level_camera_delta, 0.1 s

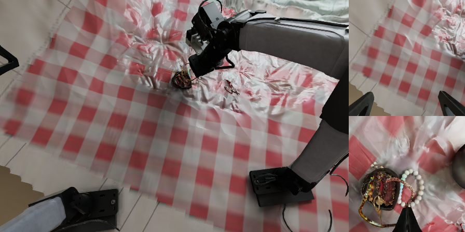R 107 494 355, -17 96 24, 87 3 48, 2. L -320 239 175, -5 87 48, 99 -2 13, 92. Camera 554, 4 94 33, 100 -4 0

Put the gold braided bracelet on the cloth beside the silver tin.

R499502501501500500498 L500500500
